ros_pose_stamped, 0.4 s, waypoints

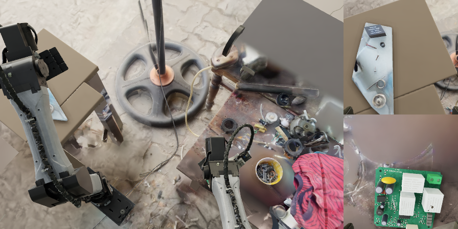R 276 -43 53, 18 -7 -98, -34 -94 0, 93. L 164 509 336, 20 52 -83, 94 -35 0, 93. Camera 60 -12 1067, 28 21 -94, 60 -80 0
right_pose: {position: {x: 0.2758, y: -0.0434, z: 0.0532}, orientation: {x: 0.981, y: -0.170, z: 0.097, w: 0.017}}
right_gripper: {position: 0.0932}
left_pose: {position: {x: 0.1637, y: 0.5089, z: 0.3362}, orientation: {x: -0.784, y: -0.547, z: -0.241, w: 0.166}}
left_gripper: {position: 0.0932}

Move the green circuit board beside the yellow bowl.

right_pose: {position: {x: 0.2823, y: -0.0504, z: 0.0554}, orientation: {x: 0.975, y: -0.186, z: 0.114, w: 0.027}}
left_pose: {position: {x: 0.1638, y: 0.5093, z: 0.3367}, orientation: {x: -0.784, y: -0.547, z: -0.243, w: 0.166}}
